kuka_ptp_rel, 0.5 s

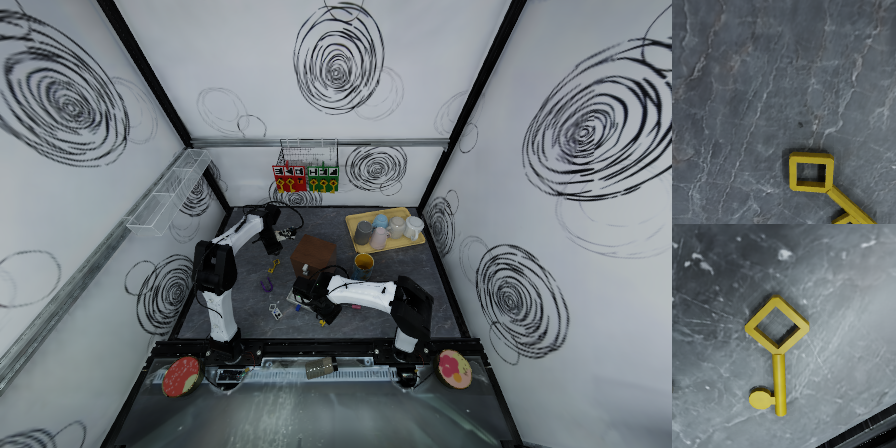R joints 67 98 69 -62 -1 107, 114 -27 83, 0 1 -100, -64 -77 0, 46. L joints -13 117 96 -66 -1 47, 398 214 90, 8 0 -100, -86 -50 -7, 46. Camera -121 -57 892, 64 -1 -77, -1 -100 1

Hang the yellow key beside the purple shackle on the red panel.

L: PTP_REL {A1 0.16, A2 0.26, A3 0.45, A4 -0.22, A5 0.32, A6 0.30}
L: GRIP(46.0)
